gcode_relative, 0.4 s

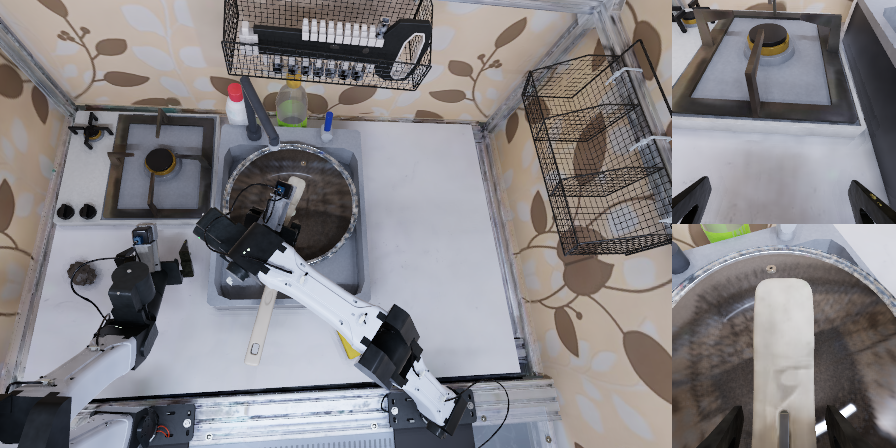R 399 31 144, 65 -28 -71, -38 -92 2, 59. L 362 294 66, 85 6 -53, 5 -100 -2, 95. Camera 143 9 862, 32 -13 -94, -4 -99 12

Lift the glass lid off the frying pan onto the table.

T1 G91 G1 X0.0 Y0.0 Z0.0 A-0.2 B-0.2 C-0.4 S15.8
